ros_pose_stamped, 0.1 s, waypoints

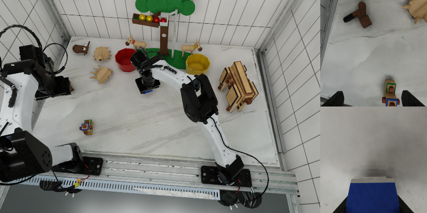R 389 61 39, 22 15 -96, 50 -87 -3, 47. L 242 385 192, 31 11 -94, 30 -95 -2, 74. Camera -147 -41 847, 48 3 -88, 7 -100 1
right_pose: {position: {x: 0.3887, y: 0.0609, z: 0.0389}, orientation: {x: -0.958, y: -0.252, z: -0.125, w: 0.047}}
right_gripper: {position: 0.0472}
left_pose: {position: {x: 0.2418, y: 0.3852, z: 0.1923}, orientation: {x: -0.974, y: -0.149, z: -0.166, w: 0.033}}
left_gripper: {position: 0.0744}

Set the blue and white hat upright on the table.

right_pose: {position: {x: 0.3875, y: 0.0604, z: 0.0232}, orientation: {x: -0.960, y: -0.252, z: -0.119, w: 0.037}}
right_gripper: {position: 0.0023}
left_pose: {position: {x: 0.2164, y: 0.3834, z: 0.1911}, orientation: {x: -0.979, y: -0.168, z: -0.118, w: 0.024}}
left_gripper: {position: 0.0738}
